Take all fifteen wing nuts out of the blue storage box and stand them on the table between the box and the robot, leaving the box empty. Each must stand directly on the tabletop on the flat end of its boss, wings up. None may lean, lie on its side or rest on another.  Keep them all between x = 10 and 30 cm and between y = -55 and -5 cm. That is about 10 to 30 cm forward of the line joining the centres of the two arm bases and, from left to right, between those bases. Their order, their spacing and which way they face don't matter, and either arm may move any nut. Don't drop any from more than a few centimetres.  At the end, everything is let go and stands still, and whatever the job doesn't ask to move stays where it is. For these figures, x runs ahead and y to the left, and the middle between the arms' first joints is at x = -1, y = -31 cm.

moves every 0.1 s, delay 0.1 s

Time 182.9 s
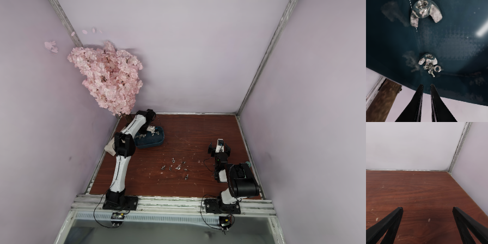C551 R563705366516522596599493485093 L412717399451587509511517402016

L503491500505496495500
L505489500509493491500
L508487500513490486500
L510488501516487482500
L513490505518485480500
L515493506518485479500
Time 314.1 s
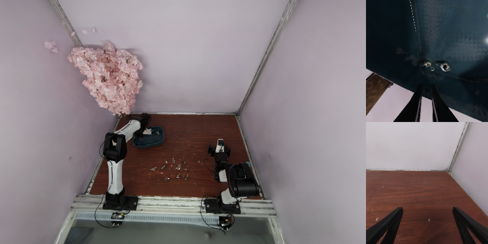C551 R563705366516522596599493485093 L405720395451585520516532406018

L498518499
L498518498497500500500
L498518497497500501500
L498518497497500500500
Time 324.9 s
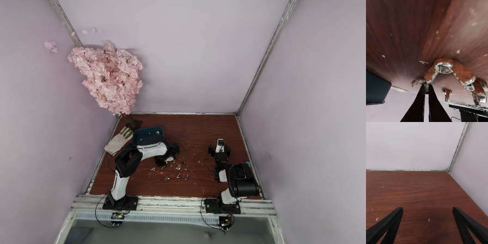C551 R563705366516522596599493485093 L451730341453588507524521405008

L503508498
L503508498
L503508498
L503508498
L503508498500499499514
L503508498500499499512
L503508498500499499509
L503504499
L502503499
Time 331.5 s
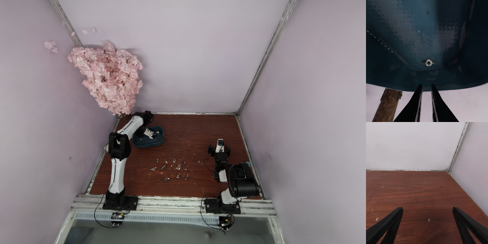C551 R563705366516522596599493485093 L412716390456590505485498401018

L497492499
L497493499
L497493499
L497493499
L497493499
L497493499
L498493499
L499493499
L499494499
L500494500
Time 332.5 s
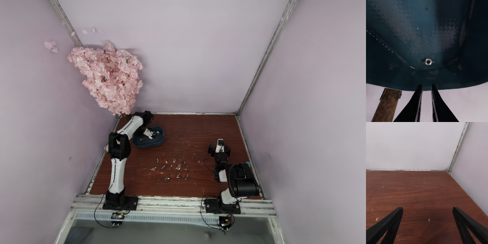C551 R563705366516522596599493485093 L411716390456589504485497401018

L500494500
L499499500501501500527
L497504499501501500527
L496509499501501500515
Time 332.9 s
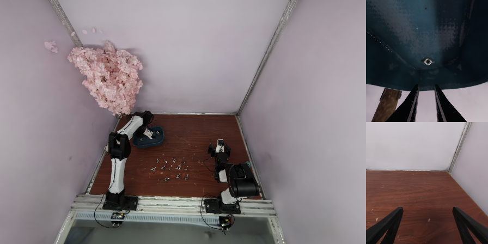C551 R563705366516522596599493485093 L411717389455589504484496401044

L496509501
L497506504505501500500
L497504505505501500500
L498503506506501500500
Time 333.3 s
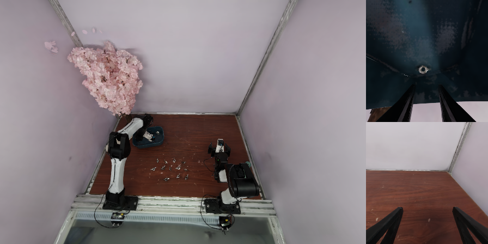C551 R563705366516522596599493485093 L409723387454589501484493402045

L498500508506501499500
L498500507506501499500
L498500506506501499500
L499500506505501499500
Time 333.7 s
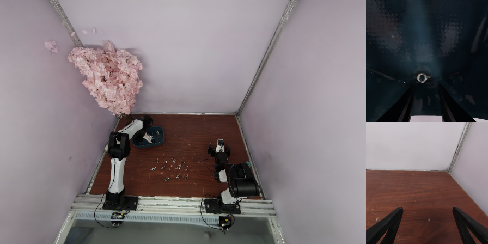C551 R563705366516522596599493485093 L408727387454589502483493402045

L500499506505501499500
L501498508506501499500
L501500506505500499500
L500500505504500499500
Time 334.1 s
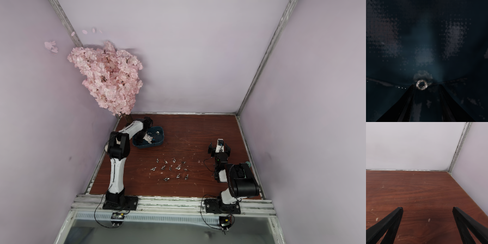C551 R563705366516522596599493485093 L408730387454589503482494402045

L500499506504500499500
L500501504504500499500
L500502504503500500500
L501503503
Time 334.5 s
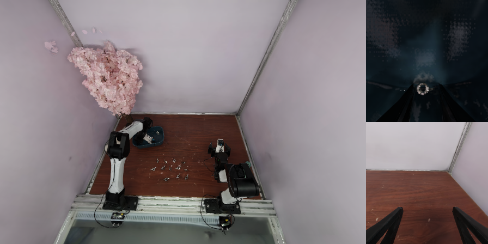C551 R563705366516522596599493485093 L407731388454589505482496402045

L501502503
L501502502
L501502502
L501502501
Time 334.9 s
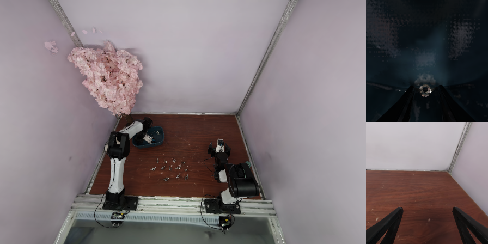C551 R563705366516522596599493485093 L407731388454589506482497402045

L502502501
L502502501
L502502501
L502502501
L502502501
L502502501
L502502501
L502502501
L502502501
L502502500501500498460
L502502500501500498460
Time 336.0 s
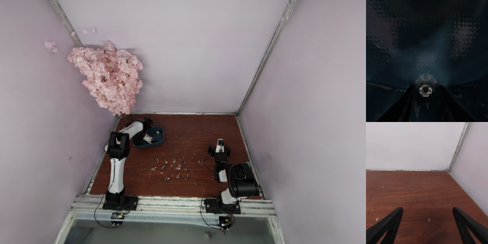C551 R563705366516522596599493485093 L407731389454588507482499402035

L501501497499500499467
L501501497499500499467
L501501497499500499467
L501501497
L501501497
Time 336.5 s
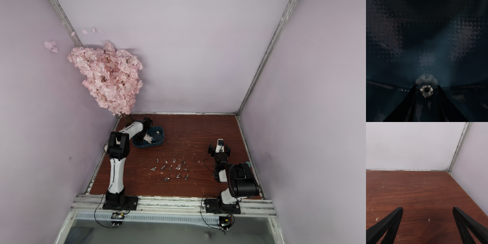C551 R563705366516522596599493485093 L407731389454588508482499402035

L501501497
L502501497
L501501497
L501501497
L501501497
L501501497
L501495497
L501489498
L503482498498496499490
L505476498498494499490
L507478502500488499490
L509489501500484500490
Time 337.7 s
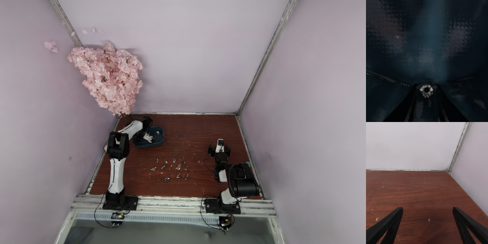C551 R563705366516522596599493485093 L408726390456589507486500401035

L509504497498482501490
L508513493496483501490
L506511492496487501490
L506506494498491501490
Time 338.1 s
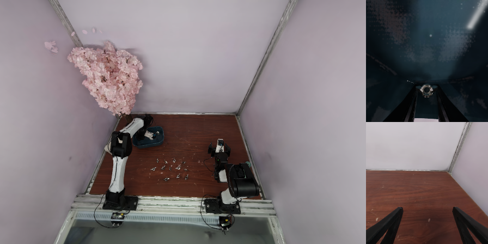C551 R563705366516522596599493485093 L409728390456590498502498400035

L506504497500494502490
L507505500500495502490
L507505501500497502490
L506507501
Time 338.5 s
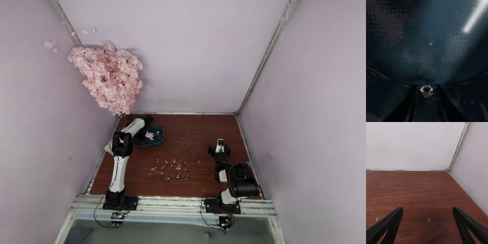C551 R563705366516522596599493485093 L409730390455589495507498400035

L505506500500498501490
L505505500
L504505500
L504504500
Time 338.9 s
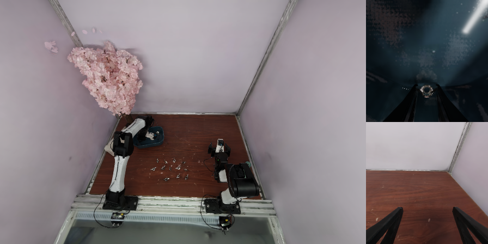C551 R563705366516522596599493485093 L409730390456589495508498400035

L504504500
L504504500
L504504500
L504504500
L504504501
L503501501
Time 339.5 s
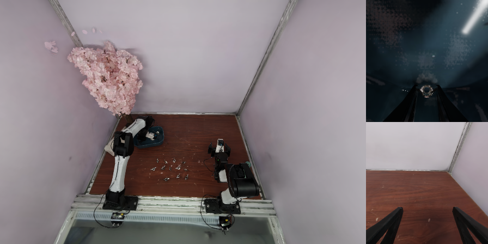C551 R563705366516522596599493485093 L410731389455589494509498400035

L502500501
hold
hold
hold
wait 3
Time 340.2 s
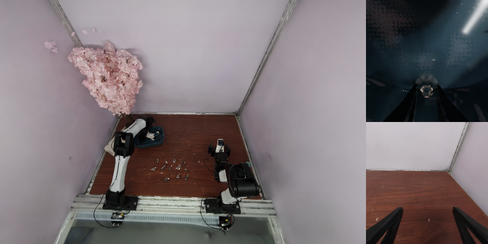C551 R563705366516522596599493485093 L410731390455589494509498400035

hold
hold
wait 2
L500500500500500500514
L500500500500500500512
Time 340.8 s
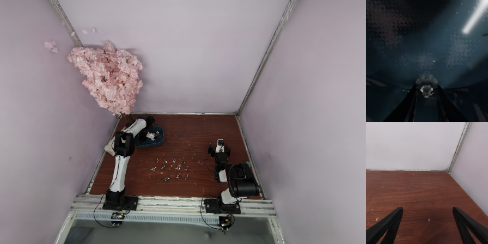C551 R563705366516522596599493485093 L410731390454589495509498400035

L500500501500500500510
hold
hold
hold
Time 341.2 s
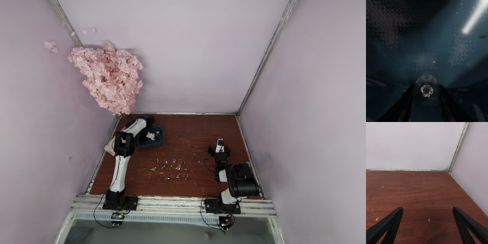C551 R563705366516522596599493485093 L411731390455589494509498400045

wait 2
L501494500
L503487501
L506477500502497499500
L508468499504494499500
L506471495507488497500
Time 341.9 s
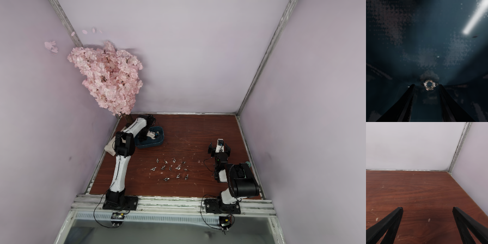C551 R563705366516522596599493485093 L413728391456590496510500401045

L504475493510483495500
L502478492513480494500
L501475495516478493500
L501473500520476492500
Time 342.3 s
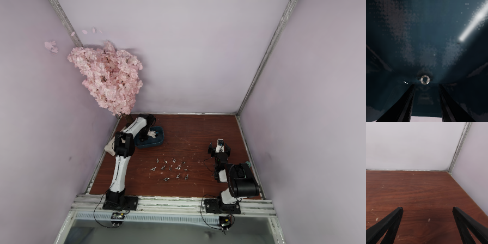C551 R563705366516522596599493485093 L414726388460591493526504403045

L501474504521475491500
L500476504521475490500
L498478505520474490500
L497478504520474490500
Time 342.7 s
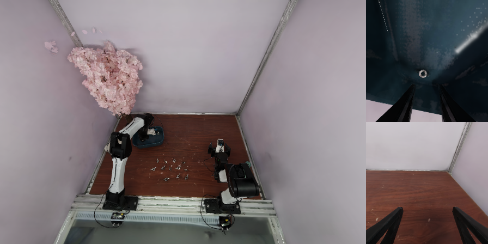C551 R563705366516522596599493485093 L416723387468595498546514413045

L498478505520473490500
L499477505520474489500
L499477507520474489500
L498477507520473488500
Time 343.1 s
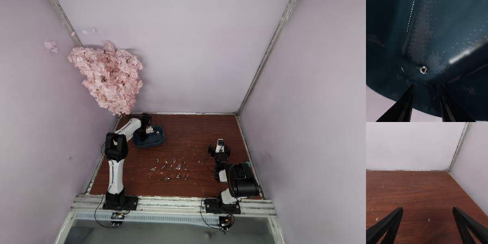C551 R563705366516522596599493485093 L416721386476597503567519428045

L498477507520473488500
L498477506519473488500
L498477507519474487500
L499477508519474487500
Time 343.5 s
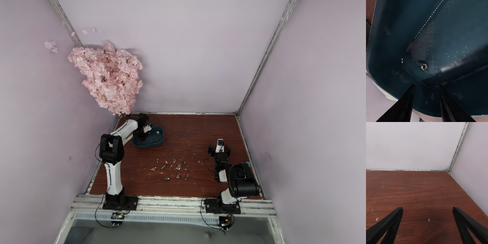C551 R563705366516522596599493485093 L416719385484598509584519448045

L498477508519474487500
L498476508518473486500
L499476508518474486500
L498476508518474485500
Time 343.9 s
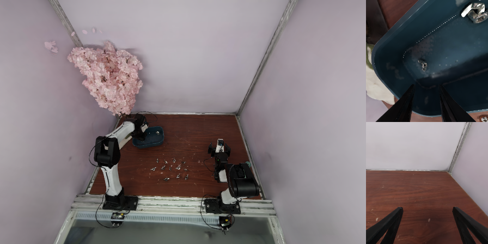C551 R563705366516522596599493485093 L416717384492598516595512472045

L498477508517474485500
L497485511516476486500
L496491513515479487500
L496494513514483490500
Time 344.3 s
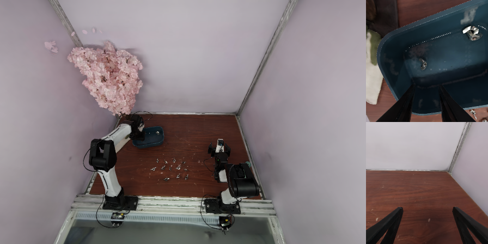C551 R563705366516522596599493485093 L417717383500597522600502494045

L495493514512488493500
L496489515512493496500
L495488516511495498500
L494491513509496498500
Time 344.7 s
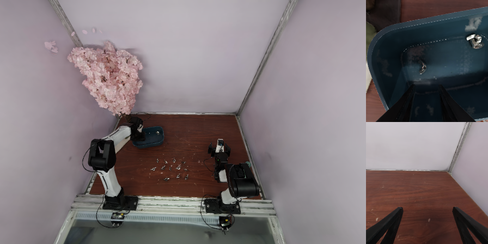C551 R563705366516522596599493485093 L417720384502597526600497502045

L493493511508497499500
L493495509507497499500
L492495507506498500500
L493494507506498500500
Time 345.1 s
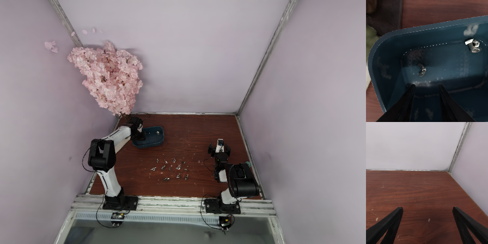C551 R563705366516522596599493485093 L417720385503596528600496503045

L493493507506498500500
L493493506506498500500
L493493506505498500500
L493493506505498500500
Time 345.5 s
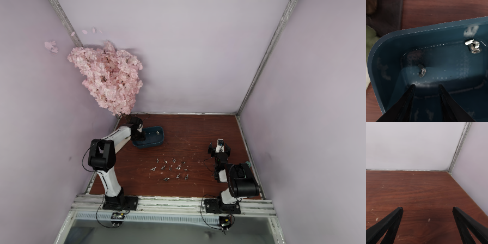C551 R563705366516522596599493485093 L417720386503596528600496503045

L493492506505498500500
L493492506505498500500
L493492506505498500500
L493492506505498500500
L493492506505498500500
L494493505505498500500
L497493504504499500500
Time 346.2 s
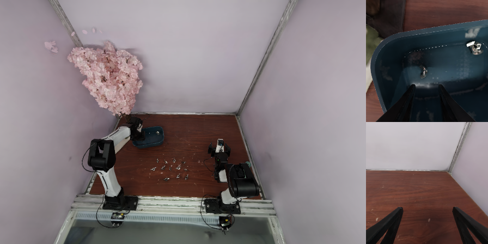C551 R563705366516522596599493485093 L415721387503596529600496504045

L499492503504500500500
L500491503504500500500
L500491503503500500500
L499491502
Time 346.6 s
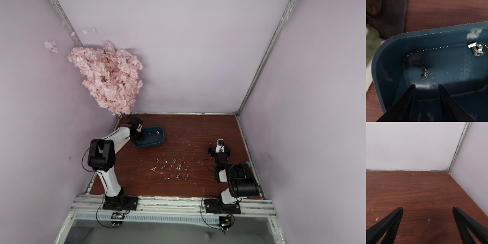C551 R563705366516522596599493485093 L415721387503595530600496504045

L500490502503500500500
L500490502
L500490502
L500490502
L500490502
L500491502
L500494501
